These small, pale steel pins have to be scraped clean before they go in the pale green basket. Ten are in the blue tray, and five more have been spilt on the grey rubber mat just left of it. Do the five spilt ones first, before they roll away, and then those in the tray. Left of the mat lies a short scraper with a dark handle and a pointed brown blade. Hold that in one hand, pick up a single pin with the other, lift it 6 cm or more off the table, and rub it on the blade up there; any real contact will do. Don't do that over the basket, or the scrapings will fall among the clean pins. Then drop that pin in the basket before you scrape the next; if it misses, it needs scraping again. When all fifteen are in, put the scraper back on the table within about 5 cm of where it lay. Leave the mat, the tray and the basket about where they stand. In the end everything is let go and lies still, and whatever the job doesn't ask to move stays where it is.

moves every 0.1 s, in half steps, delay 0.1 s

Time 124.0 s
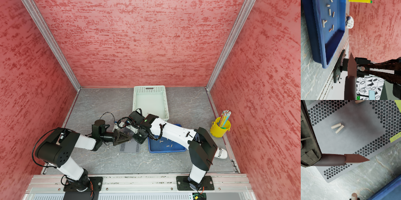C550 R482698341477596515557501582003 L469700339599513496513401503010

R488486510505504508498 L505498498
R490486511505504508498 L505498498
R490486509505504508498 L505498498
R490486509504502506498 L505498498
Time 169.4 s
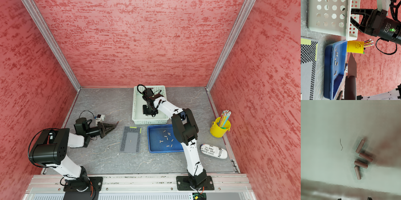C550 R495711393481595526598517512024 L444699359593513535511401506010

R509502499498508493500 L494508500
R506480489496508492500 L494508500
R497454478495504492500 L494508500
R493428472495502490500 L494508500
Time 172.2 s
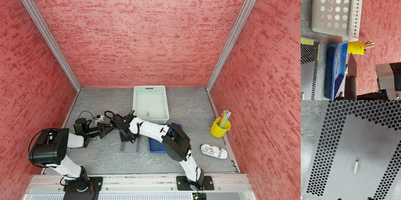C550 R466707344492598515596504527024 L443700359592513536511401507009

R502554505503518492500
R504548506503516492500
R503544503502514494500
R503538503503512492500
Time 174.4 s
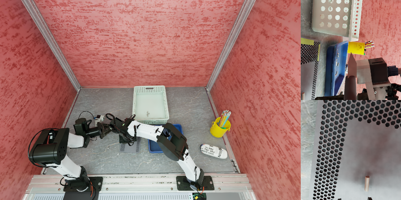C550 R464716344490598517599507515024 L443700359592513536511401507009

R514522503502504490500
R514522503502504490500
R515522501502504490500
R515522501502504490500
R515522501502504490500
R513520500500504489500
R513520500500504489500
R513520500500504489500
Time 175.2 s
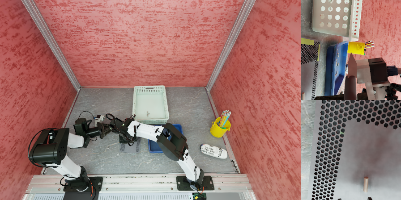C550 R464716345491598517599507514024 L443700359592513536511401507009

R512516502501504492500
R512514502501504492500
R510512502501502492500
R518520502500508489500
R528528506497512486500
R530536505495514483500
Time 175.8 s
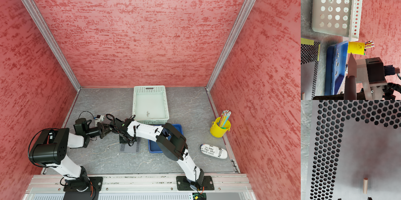C550 R464717344491598516599506514024 L443700359592513536511401507009

R533540503494512483500
R529536502495510483500
R526528503497508486500
R524526504498508487500
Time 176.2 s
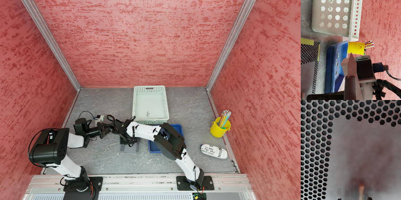C550 R465720344495599515599504511024 L443700359592513536511401507009

R522526504498506487500
R525528503498506487500
R523530502497506486500
R523530500497504486500
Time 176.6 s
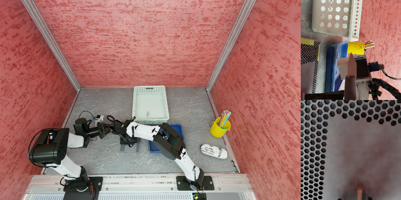C550 R465722344496599514599503510024 L443700359592513536511401507009

R525534496494504487500
R525534496494504487477
R525534496494504487477
R517532494495502490492
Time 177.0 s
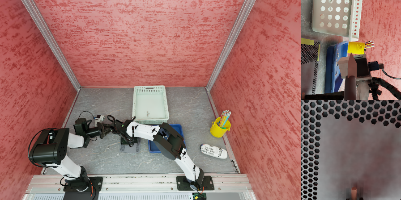C550 R467722344498599514600501510006 L443700359592513536511401507009

R517534494493504489500
R517532494495502490500
R517532494495502490500
R519516494495500490498
R519498494495498490498
R524472492498486493498
R528444493503472499498
R539420491506462502498
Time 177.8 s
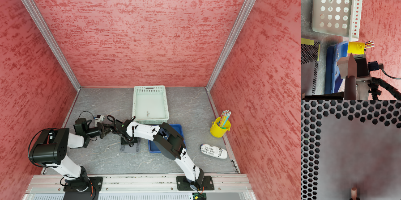C550 R467721344498599514599500513003 L443700359592513536511401507009

R546400491507458509498
R551398495509456512498 L508500495500504500492
R554408492509454510498 L519500490500508500492
R557422489508452507498 L538500478500516500492
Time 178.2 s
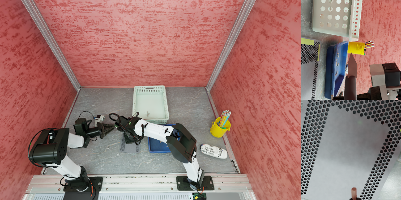C550 R473707343490598517595505532003 L443700359593513535511401507009

R556428486508450507498 L557500467500524500492
R554432486507452509498 L569500457500530500492
R552434487507454509498 L574500450498532499492
R538452488506464507498 L554500462498524499492
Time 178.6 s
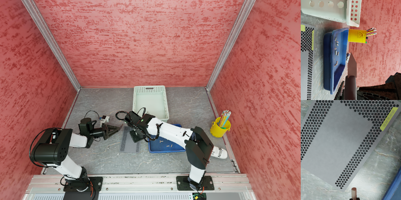C550 R482696342480596518585508551003 L452700354596513524513401504009

R516486491506464500498 L551498459498524499492
R498512493504464495498 L549498460498522499492
R491524495505466493498 L547498460498522499492
R485522501506470496498 L542498462498520499492
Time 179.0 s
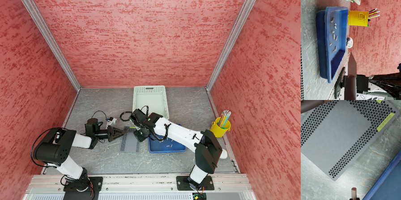C550 R485692341476595519576506565003 L461700347599513511513401503009

R485524501503474497498 L531498469498516499492
R487524502503480497498 L527498472498514499492
R489522500501482496498 L523498477498512499492
R489518500501486498498 L518498479498510499492
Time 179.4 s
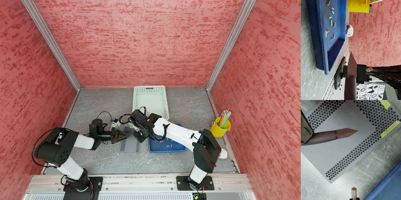C550 R483694342475595519568503573003 L466700342599513502513401502009

R489518500501486498498 L515498482498508499492
R490518498501486498498 L514498484498508499492
R490520498501486498498 L514498484498508499492
R491520497501488498498 L512498485498508499492
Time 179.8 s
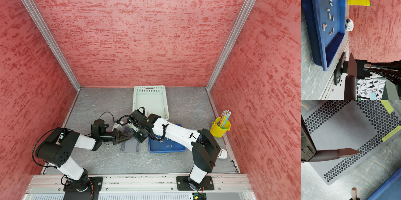C550 R483695342475595519564502577003 L468700340599513498513401501009

R491518497501490498498 L508498490
R491518497501490498498 L505498493
R491516497499492497498 L504498495
R492514497499494497498 L504498495
